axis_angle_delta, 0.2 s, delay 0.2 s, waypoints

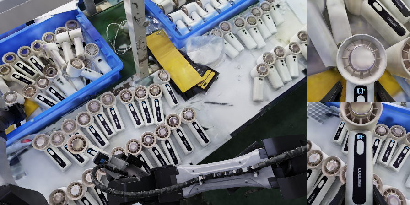R 262 87 122, 70 35 -63, 45 -89 1, 39. L 670 315 28, 65 -12 -75, -18 -98 0, 53. Camera 150 1 761, 30 -20 -93, -56 -83 -1

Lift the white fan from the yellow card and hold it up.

right position: 0.0 -0.1 0.0; rotation: 0.51 0.68 -0.53 0.2; gripper: 2.4
left position: 0.0 0.0 0.4; rotation: -0.27 -0.85 0.46 0.7; gripper: 5.3
